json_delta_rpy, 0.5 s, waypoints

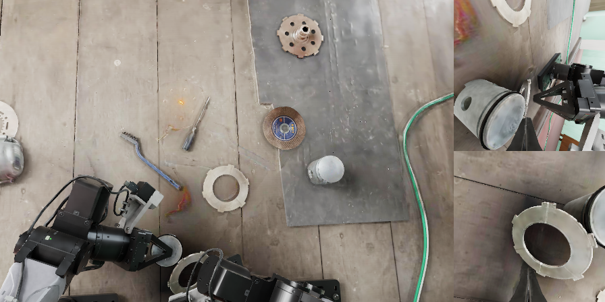R 52 -46 48, -2 37 -93, 97 25 7, 0. L 116 38 80, -20 -83 -52, -14 -51 85, 0. Camera 178 21 767, 18 -15 -97, -3 -99 15

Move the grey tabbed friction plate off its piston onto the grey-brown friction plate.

{"right": {"position": {"x": 19.5, "y": -1.7, "z": 29.8}, "rotation": {"roll": 5.6, "pitch": -19.9, "yaw": -13.3}}, "left": {"position": {"x": -1.0, "y": 0.0, "z": 0.8}, "rotation": {"roll": -0.6, "pitch": -0.3, "yaw": 0.2}}}
